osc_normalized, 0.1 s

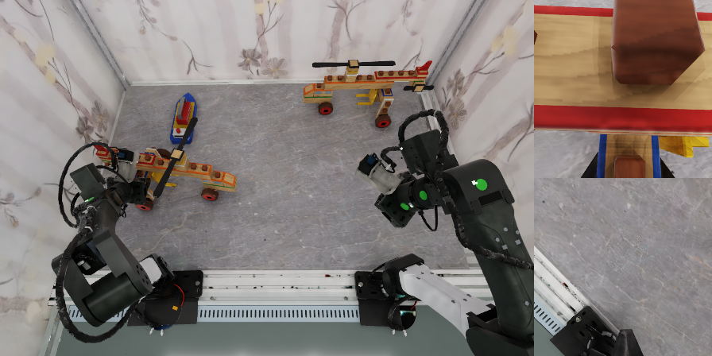R 140 -228 237, 23 25 -94, 74 -67 0, 0. L 282 399 85, 72 -13 -69, -15 -99 2, 31. Camera -127 9 879, 47 2 -88, 1 -100 -2

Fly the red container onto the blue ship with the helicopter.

[0.000, 0.000, 0.000, 0.000, 0.000, 0.000, 1.00, 0.002, 0.003, 0.000, 0.000, 0.000, 0.000, 0.12]
